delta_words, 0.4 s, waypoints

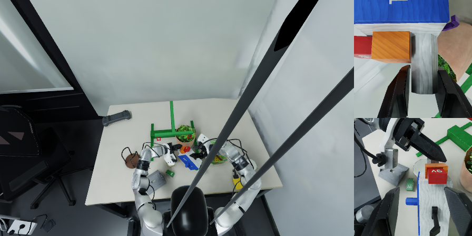R 78 780 390, -80 57 20, 38 23 89, 51. L 4 842 455, 72 51 47, -66 72 21, 24. Camera 1023, -1 78 62, 100 1 0

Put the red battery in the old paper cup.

R right 5 down 11 away 24 tipaway 7 cw 4 tipleft 2 open 1 L right 1 up 1 away 1 tipaway 1 close 24
